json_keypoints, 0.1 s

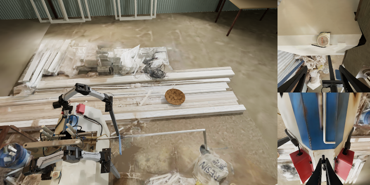R 425 -211 29, 4 3 -100, 100 -2 4, 11. L 396 391 128, -2 3 -100, -2 -100 -3, 81. Camera -273 641 1414, -5 -61 -79, -100 9 0
{"right": {"points": [419.3, -214.6, 149.1, 409.2, -210.3, 28.6, 440.0, -210.8, 29.9]}, "left": {"points": [398.9, 387.8, 248.2, 395.1, 340.4, 127.0, 397.1, 441.6, 129.6]}}

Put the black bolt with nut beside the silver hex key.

{"right": {"points": [419.5, -211.8, 141.2, 413.0, -206.5, 20.8, 438.1, -207.3, 22.1]}, "left": {"points": [398.8, 387.8, 248.3, 395.0, 339.8, 127.1, 397.0, 442.2, 129.7]}}
